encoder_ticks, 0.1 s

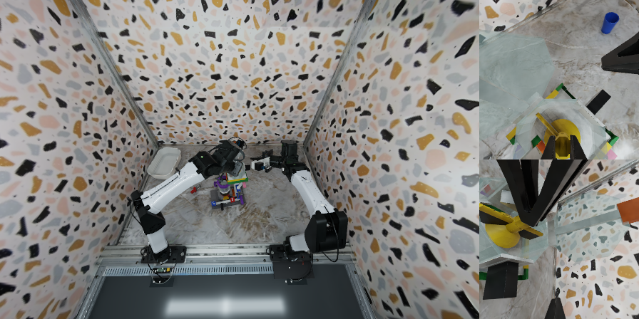R joints 7 81 69 -20 -53 -85, 360 -129 303, 43 85 -31, 57 2 82, 0. L joints -52 106 115 -58 -14 -13, 323 -44 302, 59 -36 -72, -54 -84 -3, 14. Camera -138 -48 898, 64 -2 -77, -1 -100 1
2128,2972,2835,1824,1450,1077,0,1460,3253,3356,1384,1885,1896,14

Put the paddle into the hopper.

2128,2972,2835,1824,1450,1077,0,1464,3219,3315,1428,1895,1895,0
